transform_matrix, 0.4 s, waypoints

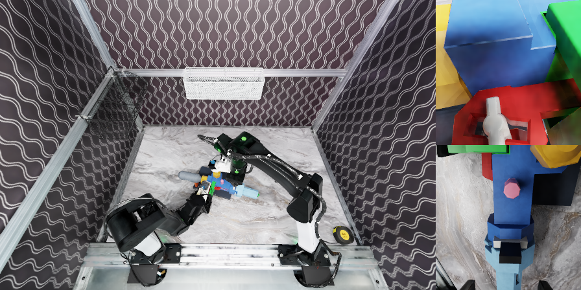R 254 -24 197, 1 0 -100, 96 -28 1, 45. L 257 102 43, 80 -36 -48, -41 -91 0, 38. Camera -104 45 890, 62 1 -79, 1 -100 0
right matrix: 0.279 0.960 0.006 0.254 0.960 -0.279 -0.002 -0.024 0.000 0.006 -1.000 0.197; gripper: 0.045
left matrix: 0.441 -0.413 0.797 0.257 -0.198 -0.911 -0.362 0.102 0.876 0.001 -0.483 0.043; gripper: 0.038

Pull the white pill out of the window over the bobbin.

right matrix: 0.279 0.960 0.006 0.254 0.960 -0.279 -0.003 -0.024 -0.001 0.006 -1.000 0.197; gripper: 0.044
left matrix: 0.411 -0.525 0.746 0.254 -0.254 -0.851 -0.460 0.102 0.876 0.000 -0.483 0.044; gripper: 0.030
